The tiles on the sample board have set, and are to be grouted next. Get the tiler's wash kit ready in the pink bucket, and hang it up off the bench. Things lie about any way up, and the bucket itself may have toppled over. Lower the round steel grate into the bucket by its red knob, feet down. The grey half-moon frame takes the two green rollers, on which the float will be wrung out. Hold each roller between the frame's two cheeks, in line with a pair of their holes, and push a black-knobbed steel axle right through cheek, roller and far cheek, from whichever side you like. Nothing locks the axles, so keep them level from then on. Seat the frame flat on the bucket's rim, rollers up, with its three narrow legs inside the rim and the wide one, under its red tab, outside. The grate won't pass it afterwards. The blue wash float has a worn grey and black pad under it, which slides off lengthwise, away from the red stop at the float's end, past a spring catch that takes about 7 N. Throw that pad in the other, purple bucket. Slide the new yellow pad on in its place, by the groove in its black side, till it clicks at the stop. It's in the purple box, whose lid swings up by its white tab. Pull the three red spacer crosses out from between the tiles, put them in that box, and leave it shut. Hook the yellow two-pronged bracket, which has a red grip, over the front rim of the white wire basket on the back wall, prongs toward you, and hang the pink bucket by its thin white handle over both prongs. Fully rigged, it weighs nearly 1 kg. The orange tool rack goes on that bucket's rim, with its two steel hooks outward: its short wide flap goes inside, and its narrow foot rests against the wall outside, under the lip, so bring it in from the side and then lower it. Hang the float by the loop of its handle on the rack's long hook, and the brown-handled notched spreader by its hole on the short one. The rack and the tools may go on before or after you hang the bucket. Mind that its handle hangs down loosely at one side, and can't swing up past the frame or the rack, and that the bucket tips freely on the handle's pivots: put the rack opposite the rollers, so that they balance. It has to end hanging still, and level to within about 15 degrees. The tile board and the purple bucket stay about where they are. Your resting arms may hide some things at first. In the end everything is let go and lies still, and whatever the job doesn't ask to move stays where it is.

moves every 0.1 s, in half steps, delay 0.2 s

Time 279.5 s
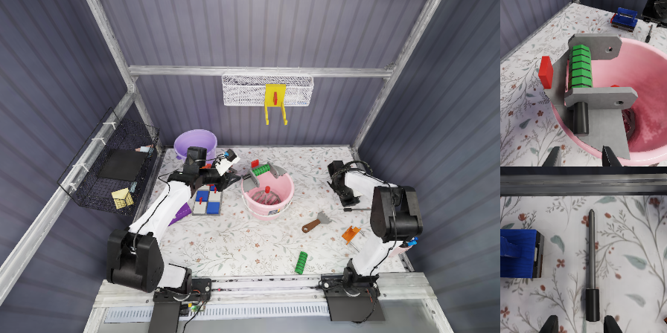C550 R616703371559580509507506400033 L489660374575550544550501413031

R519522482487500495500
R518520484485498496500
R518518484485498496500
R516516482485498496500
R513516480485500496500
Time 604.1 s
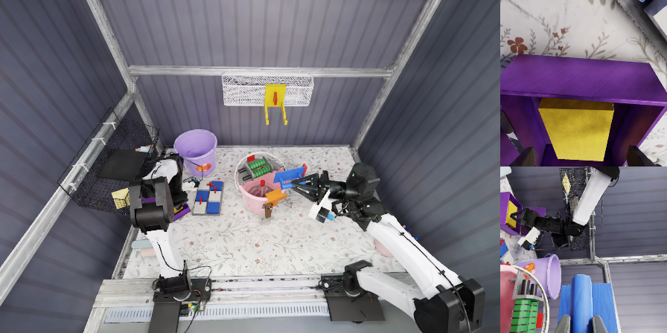C550 R534634345401503515499400508016 L415707368475596489565508425068

L489524507
L493522509
L494520508
L493520505
L493520502
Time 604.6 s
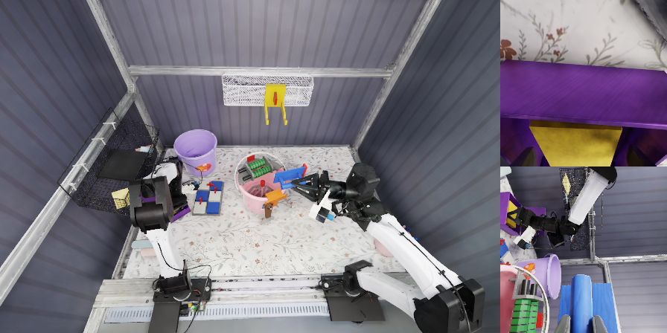C550 R534634345401503515499400508016 L414712367475596489565508425068

L492520504
L495518503
L495516503
L496510505
L496506505
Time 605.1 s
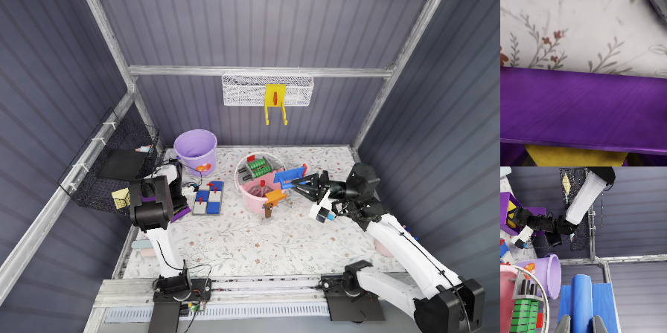C550 R534634345401503515499400508016 L413715367475596489565508425068

L496506505
L498506503
L498506503
L498506503
L498506503
L498506503
L498506503
L498504503
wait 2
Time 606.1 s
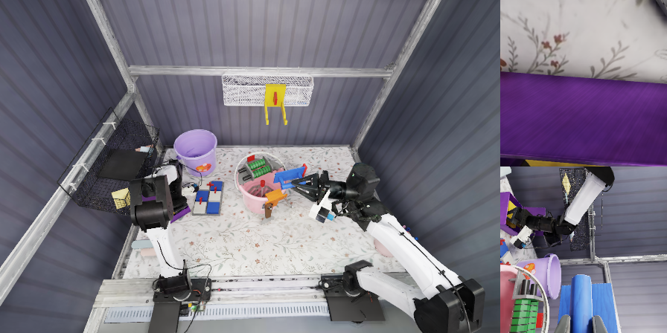C550 R534634345401503515499400508016 L413716367475596489565508425068

hold
hold
L500498500500500500460
L500498500500500500460
L500498500500500500460
L500498500500500500460
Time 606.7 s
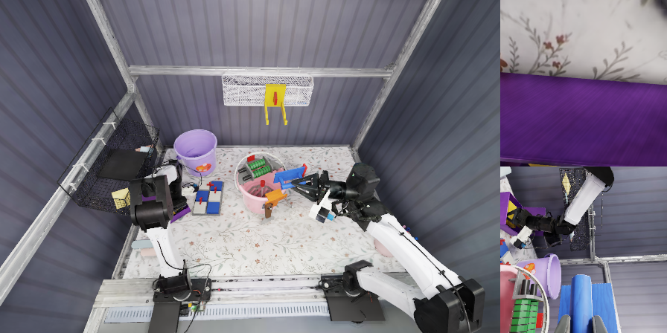C550 R534634345401503515499400508016 L413716367475596489565509425056

L500498500500500500460
L500488503
L499476504504500501490
L499458504
L499442504
L499428504
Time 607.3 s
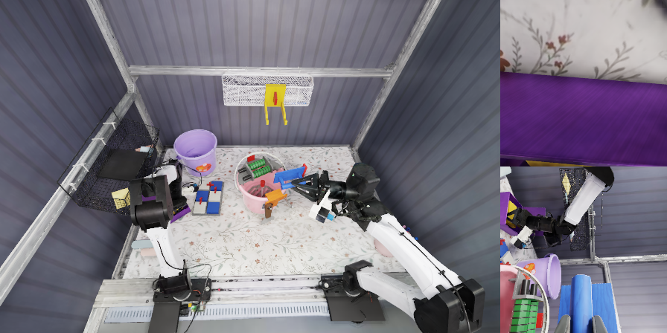C550 R534634345401503515499400508016 L413716367475596489565509425056

L500422500
L502432494
L503444490
L503466490500500500490
L503480490497500500490
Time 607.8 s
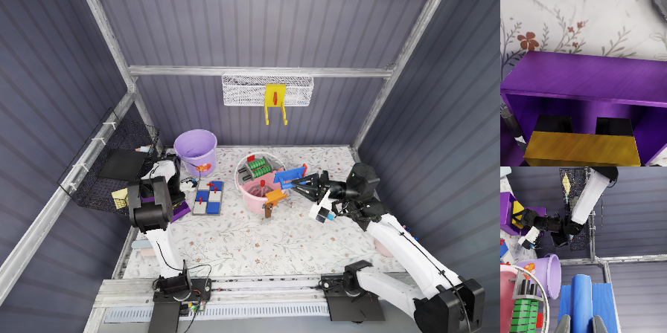C550 R534634345401503515499400508016 L412708369475596490565509425056

L502482494
L502482497
L501482498
L500482500
L500482500
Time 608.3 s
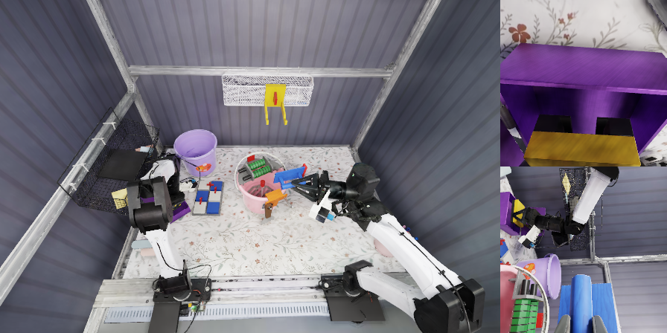C550 R534634345401503515499400508016 L413707367475596488566507425056

L500482500
L502482501
L502482501
L502484501
L502484501
L502484501
L502484501
L502486501
L502486501
L502486501
L500486503
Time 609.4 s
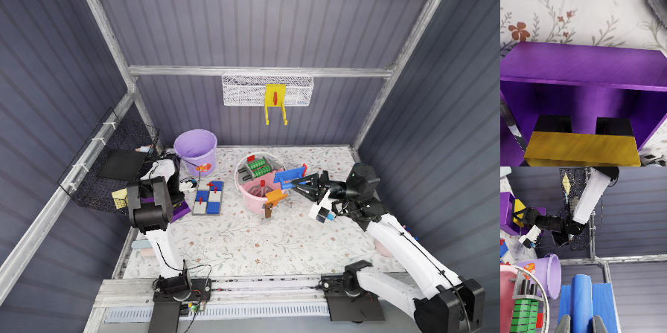C550 R534634345401503515499400508016 L413707367475596487566507425056

L500486503
L500486503
L502488501
L502488501
L502488501
L502488501
L502488501
L502488501
L502488501
L502490501
L500494500
L500500500
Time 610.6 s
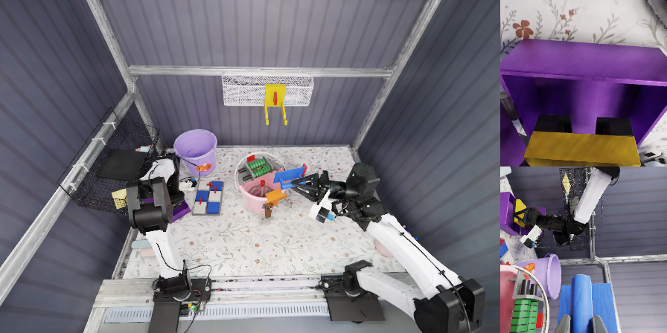C550 R534634345401503515499400508016 L413705367475596488565508425056

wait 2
L512496497501502496490
L526492493503506492490
L549480480506508482490
L572476467508512473490
L572484467504512472490
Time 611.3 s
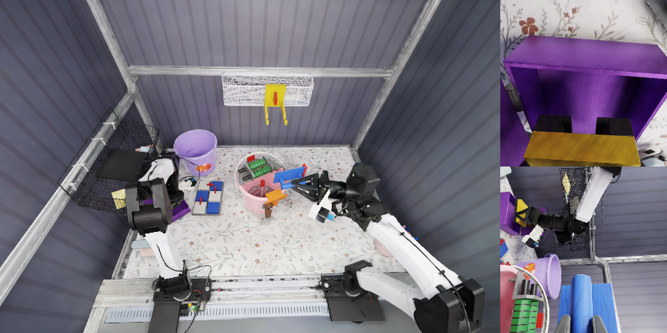C550 R534634345401503515499400508016 L413703367475596491565510425056

L578486465503512470490
L584490464503512467490
L593488456504514462490
L599482455506516459490
L600480457506516459490
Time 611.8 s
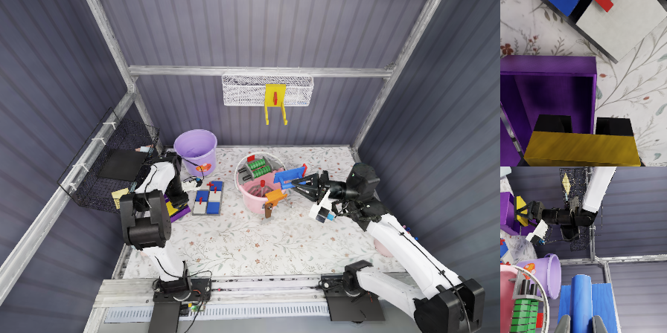C550 R534634345401503515499400508016 L425696361487599498562506421056

L598484460505516461490
L599488458505516458490
L599488458505516455490
L591490462504516460490
L595488463506516457490
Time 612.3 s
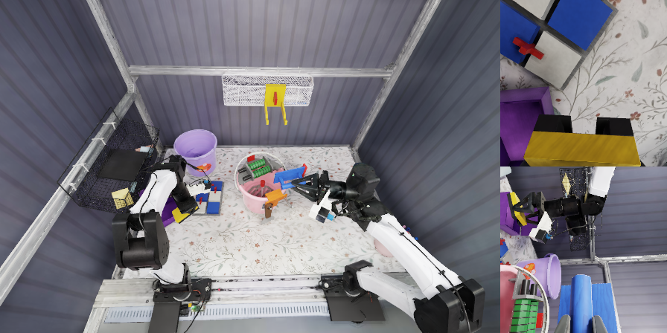C550 R534634345401503515499400508016 L440690354507600506555501416056

L600490464507518455490
L586494468506516459490
L589492474509516456490
L594494474511518450490
L599498474512520446490
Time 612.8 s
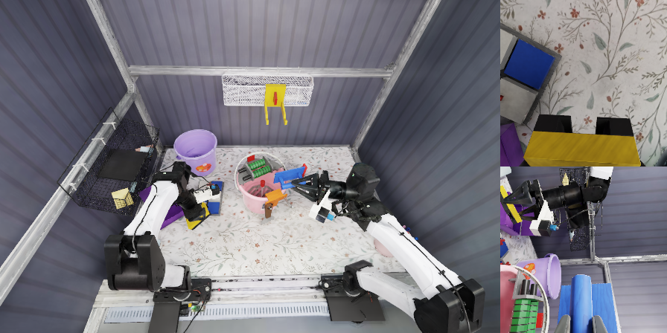C550 R534634345401503515499400508016 L456686345530595510546495411056

L601496478514522443490
L595498486518522441490
L593500489520522439490
L586502494520524439490
L582502499523526439490
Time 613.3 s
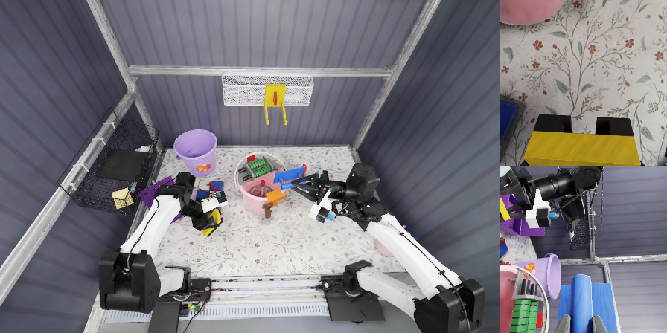C550 R534634345401503515499400508016 L469687339553584511536490407056

L576504501524526440490
L571504500525526439490
L566504503525526439490
L559502506526526441490
L548498507523520452490
